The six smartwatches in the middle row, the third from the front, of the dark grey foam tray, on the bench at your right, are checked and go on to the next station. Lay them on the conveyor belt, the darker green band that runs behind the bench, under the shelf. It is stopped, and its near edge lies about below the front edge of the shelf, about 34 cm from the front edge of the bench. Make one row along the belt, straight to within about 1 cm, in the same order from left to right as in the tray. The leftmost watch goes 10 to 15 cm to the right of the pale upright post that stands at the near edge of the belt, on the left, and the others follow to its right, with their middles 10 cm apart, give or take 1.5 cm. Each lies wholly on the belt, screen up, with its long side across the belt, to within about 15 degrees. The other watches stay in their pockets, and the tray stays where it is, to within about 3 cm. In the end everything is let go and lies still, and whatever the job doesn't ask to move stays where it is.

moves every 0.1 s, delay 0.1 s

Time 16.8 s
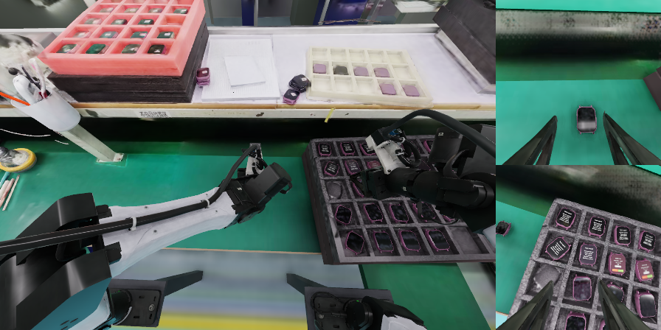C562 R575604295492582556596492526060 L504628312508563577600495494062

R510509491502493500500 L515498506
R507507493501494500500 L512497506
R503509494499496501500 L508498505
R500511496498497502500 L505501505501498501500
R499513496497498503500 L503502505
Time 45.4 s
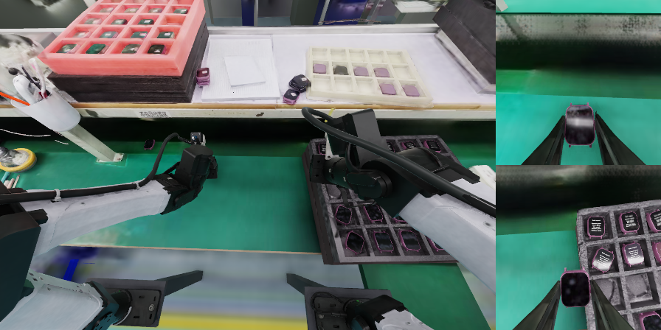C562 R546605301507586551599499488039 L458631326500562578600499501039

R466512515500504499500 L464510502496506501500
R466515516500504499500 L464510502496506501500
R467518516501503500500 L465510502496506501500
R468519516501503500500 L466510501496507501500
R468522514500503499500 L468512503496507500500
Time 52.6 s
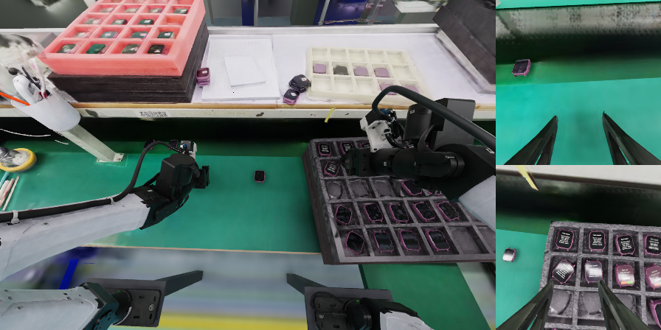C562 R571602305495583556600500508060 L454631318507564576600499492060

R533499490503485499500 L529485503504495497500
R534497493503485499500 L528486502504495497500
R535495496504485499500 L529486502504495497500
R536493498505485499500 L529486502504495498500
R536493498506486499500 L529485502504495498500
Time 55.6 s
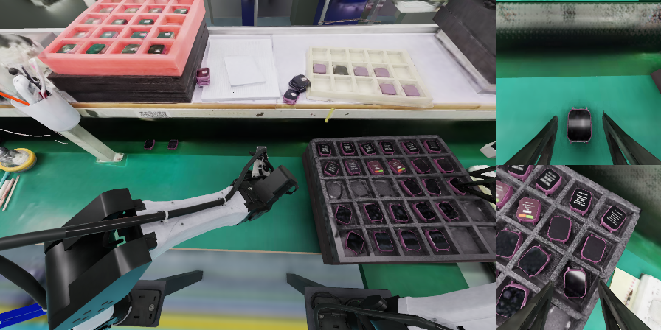C562 R647611293476584548586495551060 L507634313506565576600497495060

R502500500504500502500 L504491500503498499500
R502499499504500502500 L504490500503498499500
R501498499504500503500 L504490500503498499500
R501498499504500502500 L504490500504498499500
R502499500504500502500 L504492500503498499500
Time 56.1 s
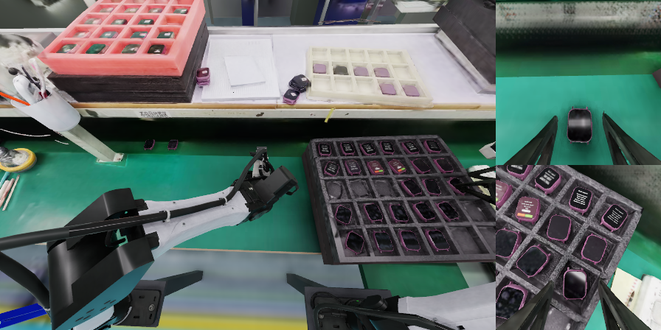C562 R647611292475583549586496550060 L508634313505564577600498495060

L502494500
L500496501
hold
hold
hold
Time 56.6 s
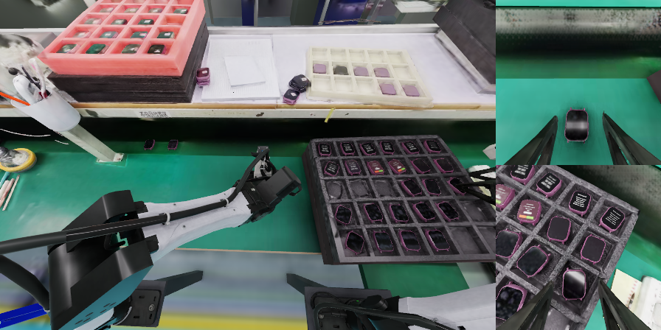C562 R647611293474582551586496551060 L508632313504563578600497497060

hold
R500507499498500501485 L499506499499503501492
R500512499498500502485 L499511499498505501492
R500512499498500502492 L498513498498505502495
R500511499498500502500 L495519495496505505500
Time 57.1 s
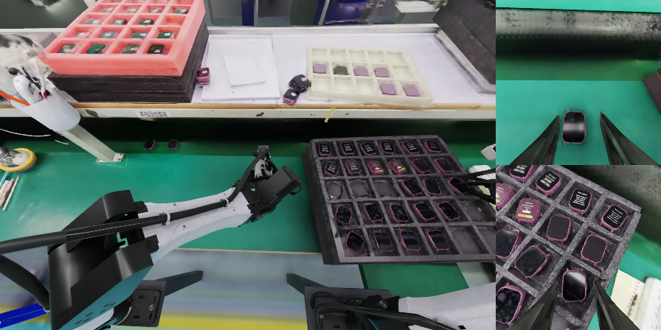C562 R647613293473582551586497551046 L509632314506561579600495496053

R499508499 L494521495496504505500
R499508499498500502500 L494522495496503505500
R499507499 L494522495496503505500
R499507499 L494522495495503505500
R499505499 L493521495495503505500
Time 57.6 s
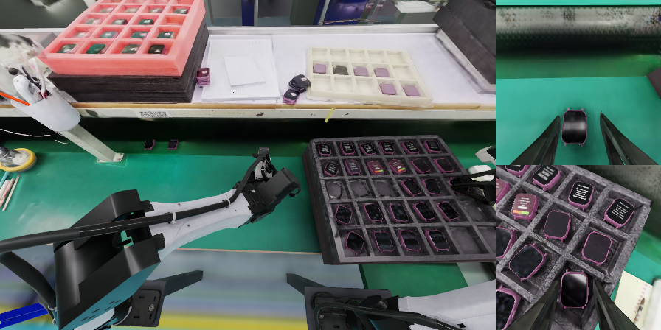C562 R647616293471582550586500551046 L509634313506562578600497495053

R498505498498500501500 L494521495496503504500
R497505498 L494519495496503504500
R497505498 L494517495496503504500
R498505498 L494515495496503504500
R497505498 L494514495496503503500
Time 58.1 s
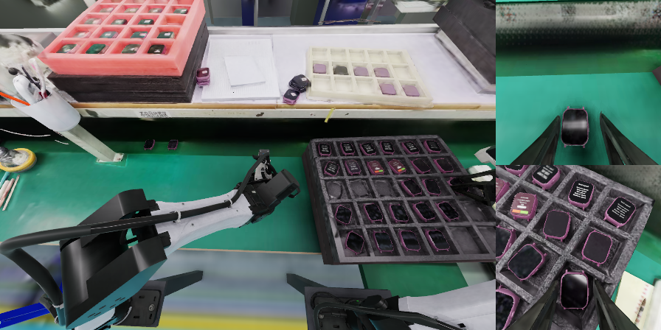C562 R647616293470582550586500551046 L509637313506563577600499494053

R498505498 L494514495497502503500
R498504498 L495514495497502503500
R498504498 L496511497497502503500
R498504498 L498507498
R498504498 L498504499
R498504498 L498502500
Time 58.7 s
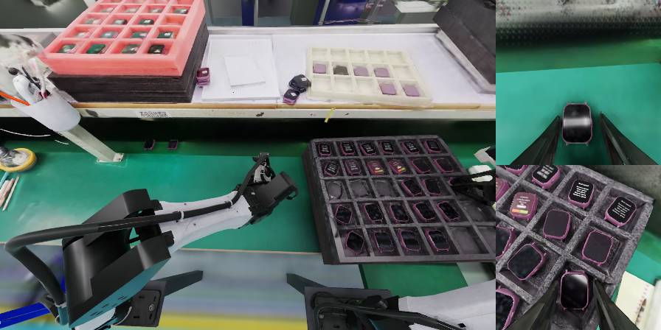C562 R647617292470582549586501551046 L508640312506565575600501492053

R499502499 L498501501
L498501501
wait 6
R500501499500500500495 L499501501500500500495
R500501499500500500495 L499501501500500500495
R499500500500500500492 L500501500500500500492
R499499501501500500492 L501501499500500500492
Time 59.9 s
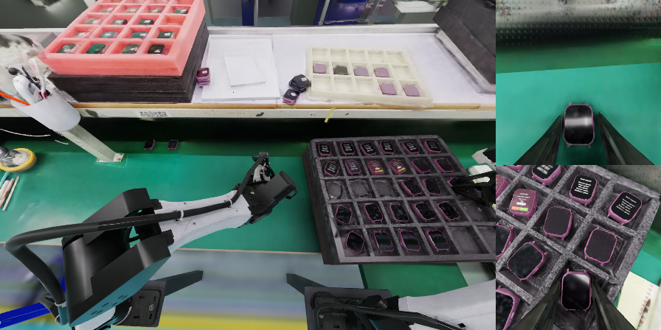C562 R647618292470582548586502551040 L507640312505565575600502492047

R500498501501500500492 L501501498500500499492
R500498501501500500495 L502501498500501499492
R500498501501500500495 L502501498500501499492
R500498501501500500506 L502501498500501499495
R500498501 L502501498499501499495
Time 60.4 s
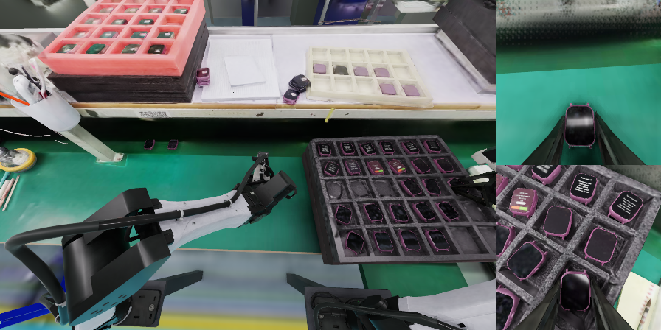C562 R647618292470582548586502551039 L507640312505565576600502492039

R500495502 L504488499501501497506
R501492502502500499500 L506478500502501495500
R502490503 L507471501503501494500
R502484503503500496500 L507471501503501494500
R503479503504500495500 L507472501503500494500
R502478503504500495500 L506472502504500494500
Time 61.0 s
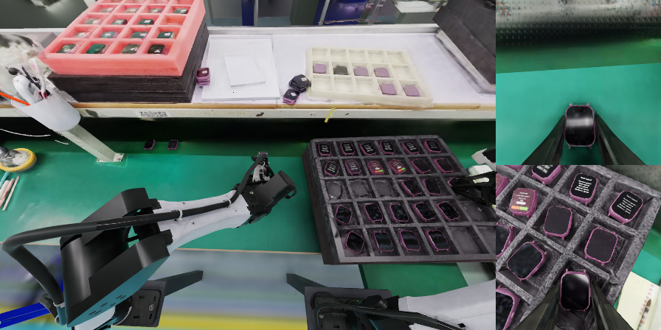C562 R647618292470582548586502551039 L507640312505566575600501492039

R502474502504500495500 L506472502504500495500
R502471502504500494500 L506472502504500495500
R502468503505500493500 L506472502504500495500
R502465503506500492500 L506475502504500495500
R503463503506500492500 L504482502503500497500
R501464502505500492500 L502492501
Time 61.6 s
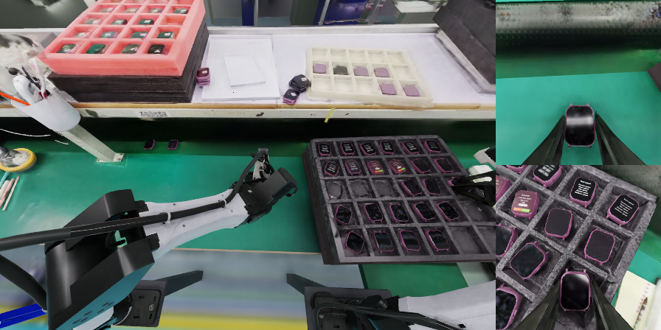C562 R647616292471582549586500551039 L508634312508564577600497491039

R502468502505500493500 L501498501
R502471502505500493500
R502473502504500494500
R501475502504500495500
R501476502504500495500
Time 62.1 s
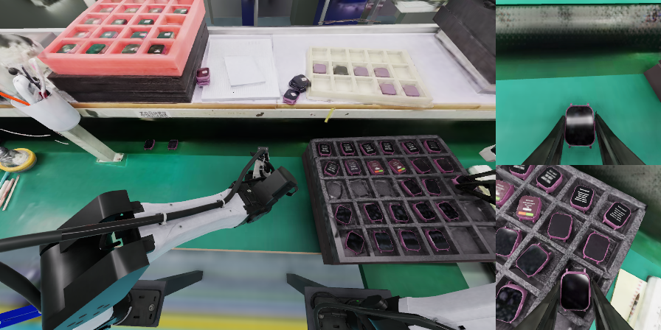C562 R647613292473582550586498551039 L508633313509563577600496491039

R502476502504500494500
R501478502504500495500
R501485502503500497500
R501493502
R501499502
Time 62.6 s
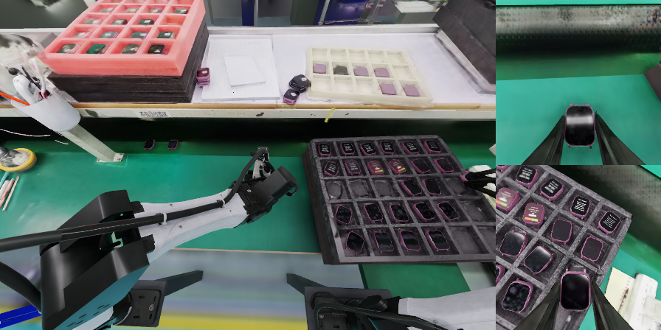C562 R647607292477582552586492551039 L508633313508563577600497492039

R501500502
hold
hold
hold
R500503500
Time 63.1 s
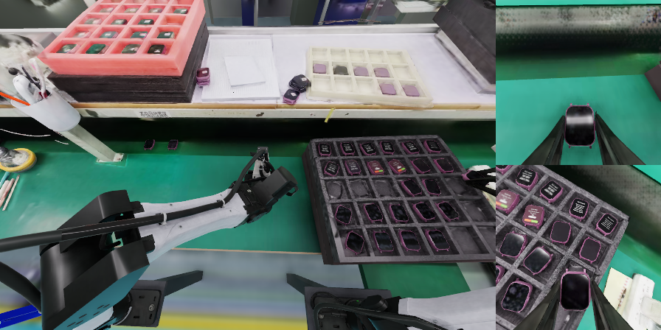C562 R647606292477582553586491550039 L508633313509563577600497492039

R500503500
R500503500
R500503500
R500503500
R500503500
R500503500
R500503500
R487498504500502501500 L493501502
R473493509501504502500 L486501504499499500500
R463489510501506503500 L481503503
R454481512502506503500 L473505503498499502500
R452480511503508502500 L471503503498500502500
R454485508502508504500 L474501501
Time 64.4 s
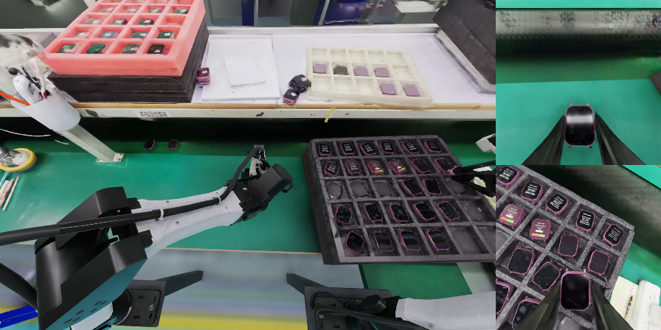C562 R638605296479580556588490547039 L505633315507562578600497493039

R452491505501509505500 L475501501497501501500
R452496505501509505500 L474502500497501501500
R453497503500509505500 L475503500497501501500
R453497503500509505500 L475504500497501501500
R454499502499510505500 L475504500496502501500
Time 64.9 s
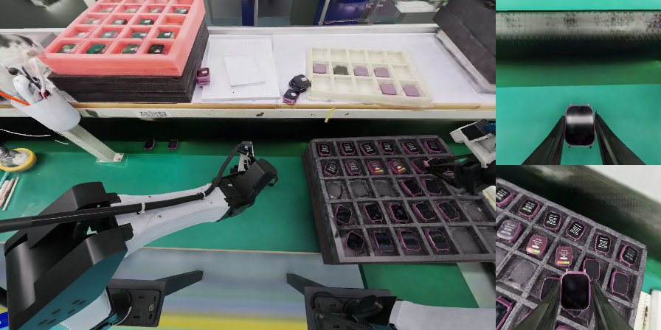C562 R619602301482577562591490540039 L496632318506561579600497495039

R456501500499510504500 L475504499496502501500
R457502500499511504500 L475503500497502501500
R458502500499511504500 L476504499497502501500
R459503499498511504500 L476505498497502501500
R460504499498512503500 L476505499496501501500
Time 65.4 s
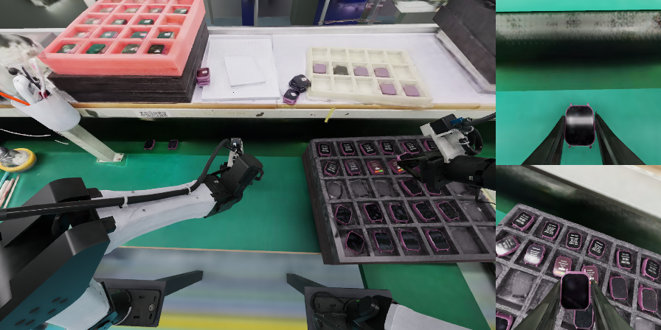C562 R602601304483574565594491534039 L488632321505562578600498495039

R460505500498512503500 L475504499496501501500
R463505499498512503500 L476504499497502500500
R464505499499513503500 L476504498497502500500
R464506499499514502500 L476505498496502501500
R465506499499514502500 L477505497496502501500
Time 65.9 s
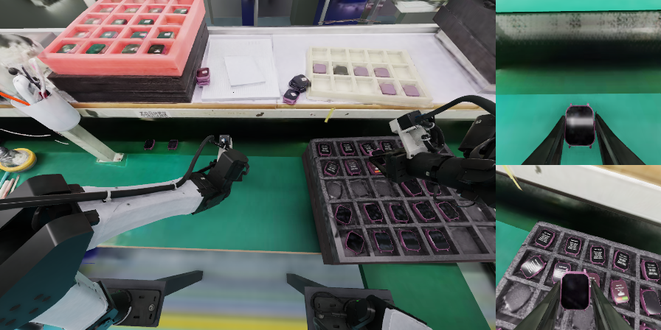C562 R584600307486572568596493527039 L480632324503562578600499497039

R467506499499514502500 L477505498497502500500
R468506500499515502500 L477505498497502500500
R470506500500514501500 L477506497496502501500
R470505500500515501500 L477505497496502501500
R471505500501515501500 L478505497497502500500
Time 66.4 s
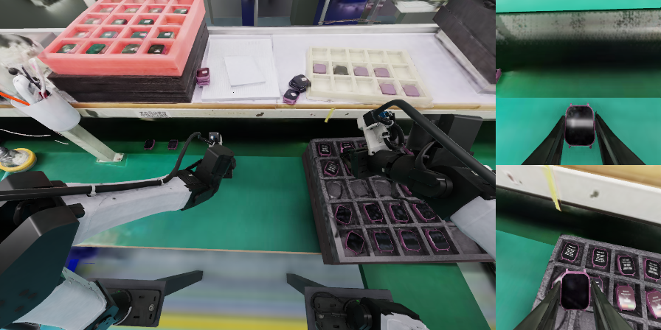C562 R564601310488571570598497520039 L470632326502563577600500498039

R472504500501515501500 L479505497497502500500
R473505501501516500500 L478506497497503500500
R473507503502516500500 L478506497497503500500
R475509504502516500500 L478506497496503500500
R478518506501516500500 L479506497496502500500
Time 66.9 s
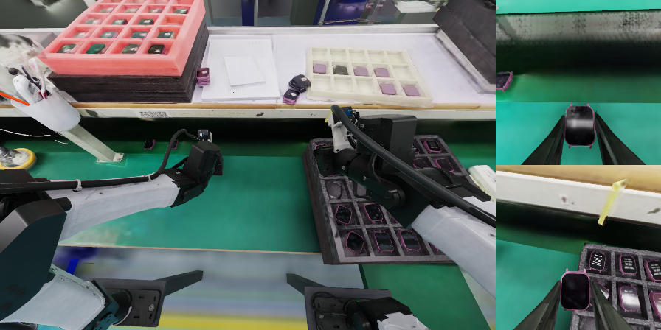C562 R547600312491568572599499513039 L463632329501563578600501498039

R478522508501516500500 L480506498497502500500
R480523509502515499500 L481507498497502500500
R483527509502515499500 L481508499496503500500
R486530511503515499500 L481508501496503499500
R488532510502515499500 L482508501497503499500
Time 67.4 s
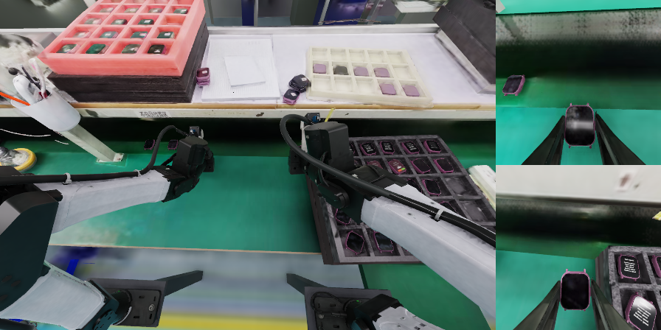C562 R533608317496567574600501504039 L455633333499564577600502499039

R490536509501512498500 L485510503497503499500
R491536511501510498500 L486513503496503500500
R493534511502508498500 L487516504496503500500
R492533514501507497500 L490518507496503499500
R491531518502506497500 L492520510496504499500
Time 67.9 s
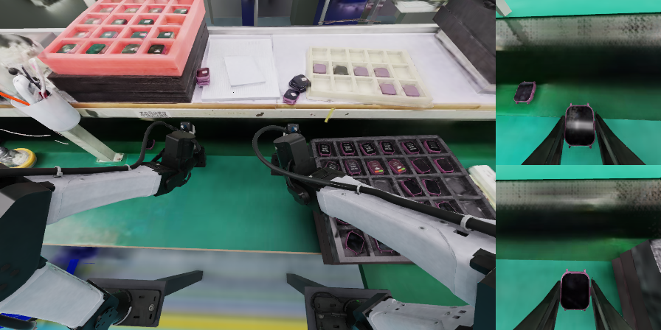C562 R526623322501567574600502497039 L448632337499563578600501500039

R490527521502505497500 L494519512496504499500
R492519529503505498500 L497517514496503499500
R494512535504504498500 L499517515497503499500
R496508537504504499500 L500518514497503499500
R500504526503504498500 L499518508496503499500
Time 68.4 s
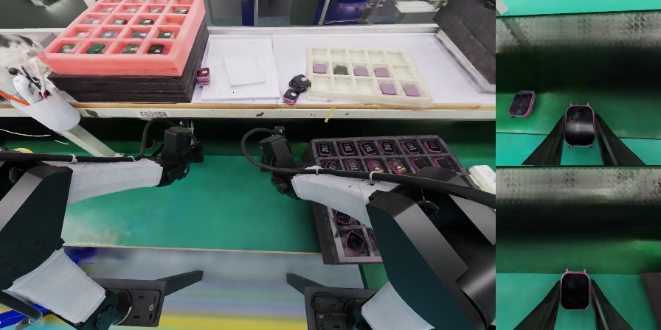C562 R520635331502567574600501496039 L445636344499563577600502499039

R504504522502504498500 L500516506496503498500
R506504521502504497500 L501514506497503498500
R508506521502503497500 L501514505497503498500
R509508517501503497500 L500516504497502499500
R508507514501502497500 L500515503497502499500
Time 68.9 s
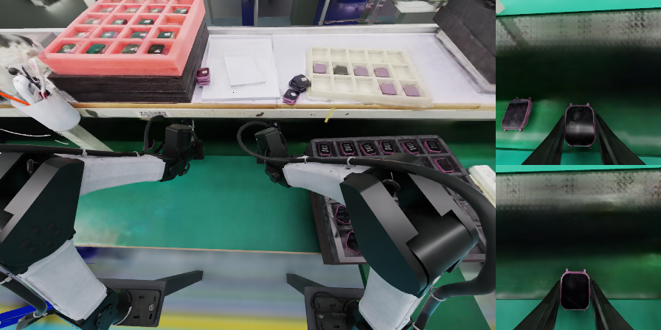C562 R517637340503566575600502495039 L445637347499564577600502499039

R507504514501502497500 L500514503497502498500
R506503513501502497500 L500513502497502498500
R507504512501502497500 L500513502497502498500
R508505511501502497500 L501513502497502498500
R509506509501502497500 L501513501497502499500
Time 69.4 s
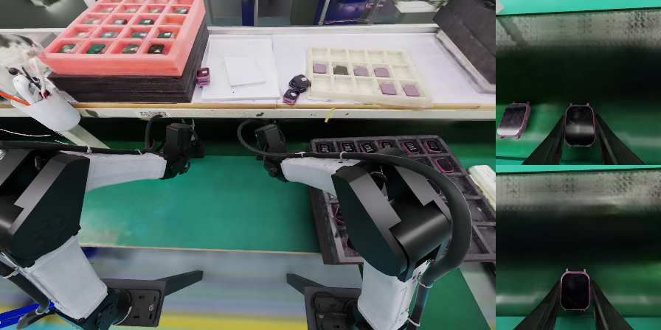C562 R517638344502566575600502495039 L444638349499564577600502499039

R508504507501502497500 L501513500497502499500
R508502506501502497500 L501513498496502499500
R507500506501503497500 L501513498496502498500
R507500505501503497500 L501512497496502498500
R508501504501503497500 L500513497496502498500
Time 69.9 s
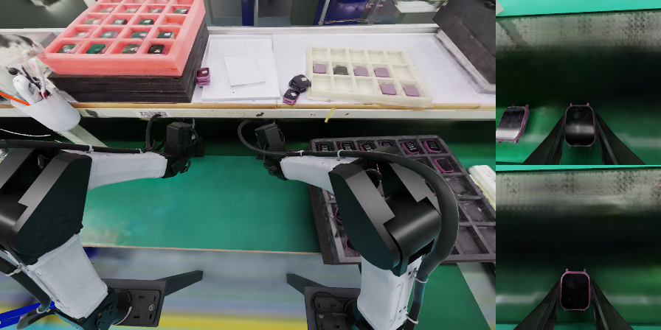C562 R517639345502566575600502495039 L444638350500563577600502499039

R509502503501503497500 L500512496497502499500
R509502502501503497500 L500508497
R507500502501502497500 L501504498
R505499502 L500503498
R502499501 L499503498
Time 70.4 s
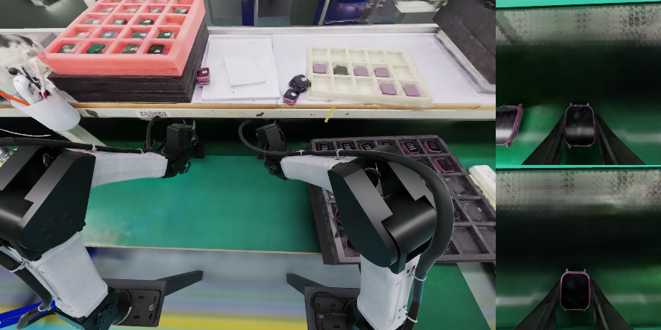C562 R519640346505566575600500493039 L445641350502565576600500497039

L499502498
L499502498
L499502498
L499502498
L499502498
L499502498
L499503498
L499502498
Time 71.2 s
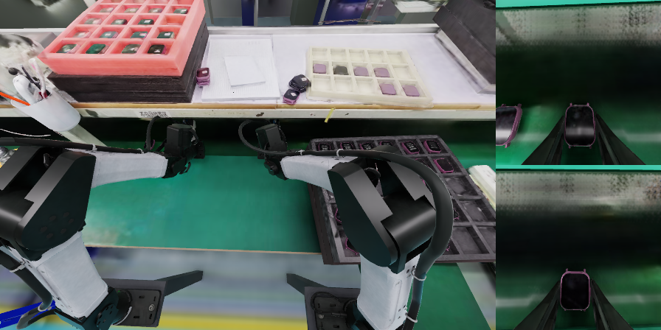C562 R519640346506566575600499493039 L445641350502565576600500497039

L499502499
L500502499
R500500500500500501522 L499502499499500500522
R500500500500500501522 L499502499499500500522
R500500500500500501513 L499502499499500500513
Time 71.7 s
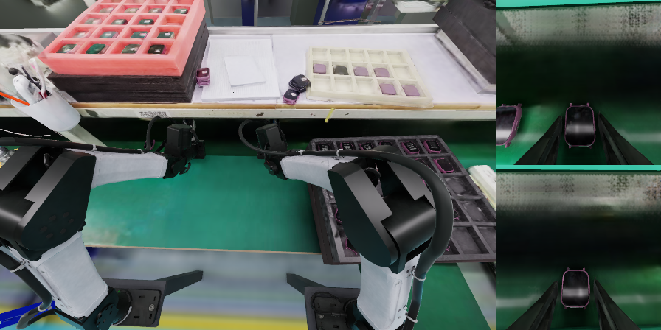C562 R519639346506565575600499493053 L445641350502565576600500497054

L500501499
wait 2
R499495495501500501500 L500495495501499500500
R498489490502500501500 L500489491502499499500
R498484476502500502500 L500483477503500499500
R497479462503500502500 L501478466504500498500
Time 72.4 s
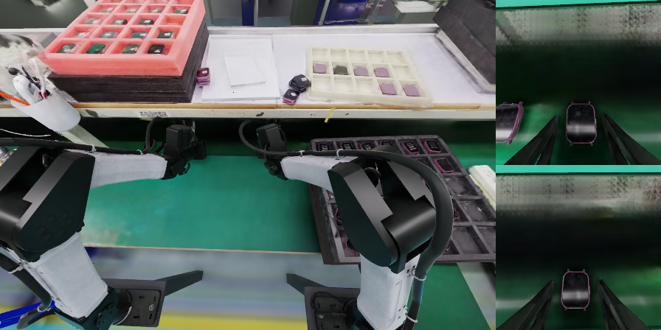C562 R520640344506566575600499493060 L444641347502565576600501497060

R497474471504501502500 L503477475504500498500
R496472469505500502500 L505476487505499498500
R502477463503501502500 L506477493505499498500
R507481455 L504477492505499498500
R510475458 L503477492505499498500
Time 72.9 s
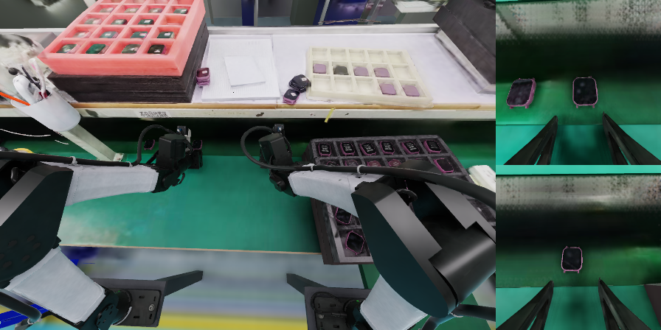C562 R521635333505564577600501494060 L442640338502566575600501496060

R514470461 L502478491505499498500
R516469464501502500500 L503477492506499498500
R519467469 L503476493506499498500
R522466475500502499500 L503475494506499498500
R524467478 L503474495506498498500
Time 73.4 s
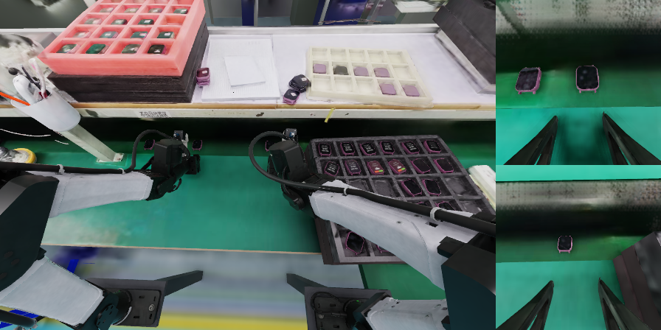C562 R526624320505564577600501493060 L441640333502567574600501496060

R528467483500501500500 L502474494506498498500
R532469485499501499500 L501476493506498498500
R530471486 L500477493505499498500
R529473487499498499500 L499478494505499498500
R531473488 L498477494505499498500
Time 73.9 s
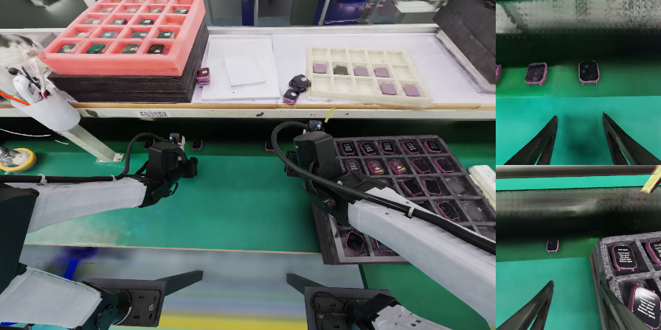C562 R540610315509566575599499489060 L439637328502567574600501496060

R531474489499497499500 L498477494505499498500
R532478488499497499500 L498478495505499498500
R533482489500496499500 L497478495505499498500
R533482490501496500500 L496479495505499498500
R533488487500495500500 L494479495505499498500
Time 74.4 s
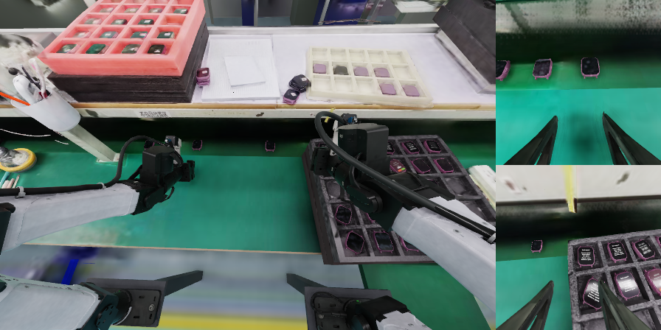C562 R555604312511567573599498486060 L438636324502567574600501496060

R533495486499495499500 L493479496505500498500
R532499485498495499500 L493480496504500498500
R532504483497494499500 L493480497504501499500
R532506482496494499500 L494480497504501499500
R530506482496494499500 L494481497504501499500
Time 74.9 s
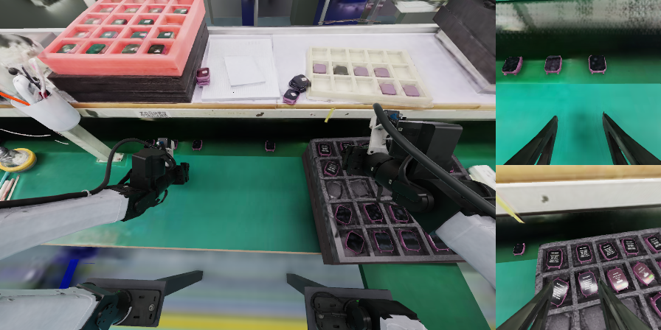C562 R574600309514567573599497484060 L433634321501567574600501498060

R529505483497494499500 L493481497504501499500
R529503484498494500500 L493481498504501499500
R528502485498493500500 L493481498504501499500
R528501487499493500500 L493481499505502499500
R529498490499493499500 L492481499505502499500
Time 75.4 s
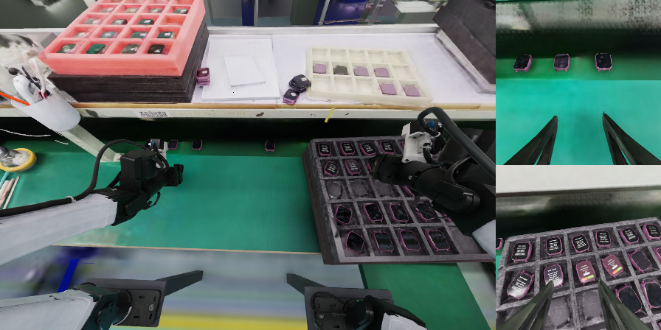C562 R591602303515570570598496482060 L429632318500568574600501499060

R529497493499493499500 L492482499504502499500
R530496494500493499500 L493482500504502499500
R531495494500494499500 L493482500504502499500
R531496494500494499500 L493482500504502499500
R531496495500494499500 L492482499504502499500
